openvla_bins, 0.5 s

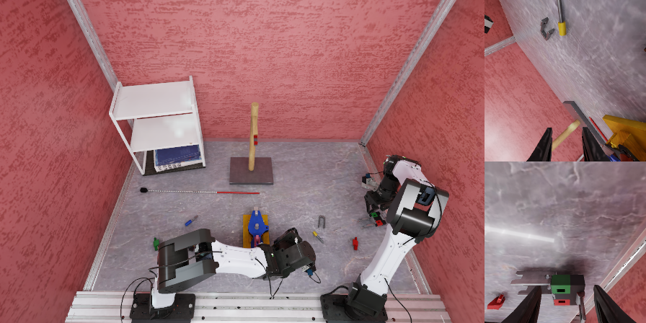R 540 193 950, 4 75 66, 97 -17 14, 55. L 174 252 830, 36 -27 89, -60 67 44, 30. Camera 901, 1 -63 -77

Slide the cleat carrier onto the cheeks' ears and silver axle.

128 134 134 128 128 128 158 128 128 128 128 128 128 84
